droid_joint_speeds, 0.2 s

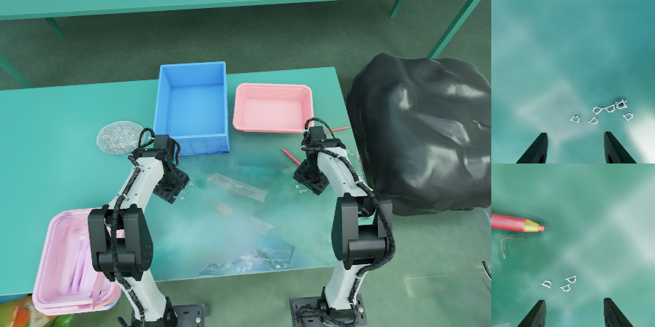R joints 1 115 85 -60 0 43, 372 -224 43, -1 1 -100, -68 -74 0, 50. L joints -3 116 86 -60 1 -59, 375 212 42, -1 -1 -100, 83 -55 0, 51. Camera 47 -16 899, 44 -1 -90, -6 -100 -2

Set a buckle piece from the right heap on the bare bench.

[0.00, 0.00, 0.00, 0.00, 0.00, 0.00, 0.47, 0.00, 0.01, 0.00, 0.00, 0.00, 0.00, 0.47]
